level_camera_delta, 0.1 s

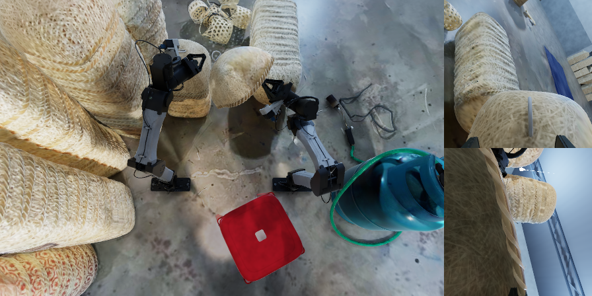R 149 750 508, -84 -43 33, 34 -89 -30, 2. L -84 738 592, 61 23 76, 56 -80 -21, 56. Camera 1237, 0 95 32, 100 0 0

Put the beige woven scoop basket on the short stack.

R494504502499498500498 L505494492500502498499
